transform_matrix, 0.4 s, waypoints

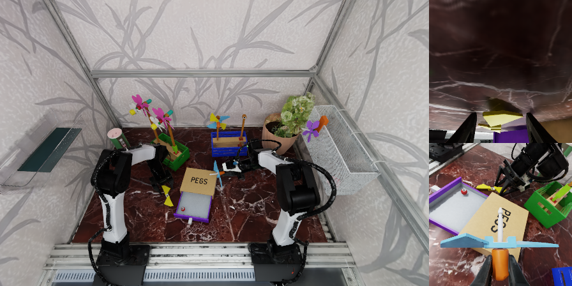R 313 -101 133, -4 89 -46, 93 20 31, 17. L 286 185 15, -36 -21 -91, 52 -86 -1, 53. Camera -134 -61 878, 65 0 -76, -1 -100 0
right matrix: -0.364 0.931 -0.036 0.313 0.416 0.197 0.888 -0.101 0.833 0.308 -0.459 0.133; gripper: 0.017
left matrix: 0.777 0.518 -0.357 0.286 0.475 -0.855 -0.206 0.185 -0.413 -0.010 -0.911 0.015; gripper: 0.053

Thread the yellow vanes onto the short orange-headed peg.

right matrix: -0.364 0.931 -0.036 0.313 0.416 0.197 0.888 -0.102 0.833 0.309 -0.459 0.133; gripper: 0.000
left matrix: 0.786 0.519 -0.335 0.291 0.477 -0.855 -0.205 0.183 -0.393 0.002 -0.920 0.015; gripper: 0.054
